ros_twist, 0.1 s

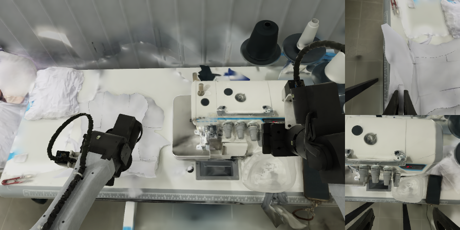R 265 -192 301, 53 2 -85, 4 -100 0, 81. L 228 285 165, 15 61 -78, 99 -5 16, 9. Camera -7 -1 866, 50 9 -86, 4 -100 -8

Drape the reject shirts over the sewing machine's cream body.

right_twist: {linear: {x: 0.007, y: 0.102, z: -0.011}, angular: {x: -0.03, y: -0.17, z: -0.06}}
right_gripper: {position: 0.075}
left_twist: {linear: {x: 0.007, y: 0.040, z: 0.092}, angular: {x: 0.02, y: 0.17, z: -0.31}}
left_gripper: {position: 0.000}
